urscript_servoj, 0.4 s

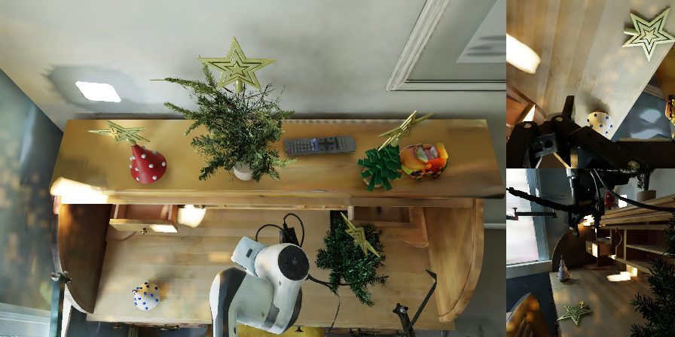R joints 1 -16 9 -134 26 125 -122, 474 157 324, 8 35 -93, -87 -44 -24, 83. Camera 295 53 1413, 40 12 -91, 20 -98 -4
servoj([0.0109, -0.2766, 0.1628, -2.3472, 0.4592, 2.1739, -2.1309])
rq_move(0)

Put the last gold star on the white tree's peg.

servoj([0.0467, -0.2112, 0.1911, -2.4316, 0.4091, 2.2857, -2.2617])
rq_move(1)
